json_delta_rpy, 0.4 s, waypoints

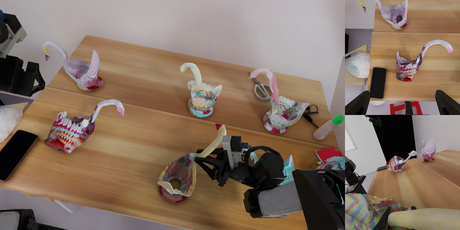R 285 -89 127, 19 98 -3, 96 -19 -23, 28. L 278 357 318, 49 0 -87, 2 -100 1, 92. Camera -3 -1 715, 57 2 -82, 18 -98 10

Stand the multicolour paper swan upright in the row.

{"right": {"position": {"x": 0.9, "y": -0.9, "z": -1.1}, "rotation": {"roll": 0.0, "pitch": -0.2, "yaw": -0.1}, "grip": 0.56}, "left": {"position": {"x": 0.2, "y": -4.4, "z": -1.7}, "rotation": {"roll": -0.4, "pitch": -0.1, "yaw": -0.9}, "grip": 0.57}}
